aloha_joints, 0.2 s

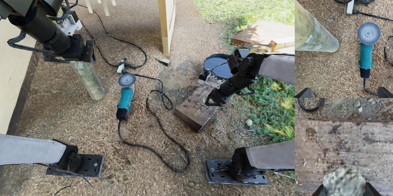R joints 1 82 56 -53 -14 -48, 273 -258 122, 17 27 -95, 77 -63 -4, 52. L joints -16 76 98 -84 -7 -13, 274 255 334, 47 0 -88, -2 -100 -1, 92. Camera -78 4 586, 61 4 -79, 4 -100 -2
[-0.285, 1.334, 1.714, -1.464, -0.122, -0.233, 1.00, 0.012, 1.428, 0.982, -0.932, -0.252, -0.843, 0.56]

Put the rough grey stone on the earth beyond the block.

[-0.285, 1.334, 1.714, -1.464, -0.122, -0.233, 1.00, 0.074, 1.590, 1.112, -0.853, -0.197, -0.709, 0.45]
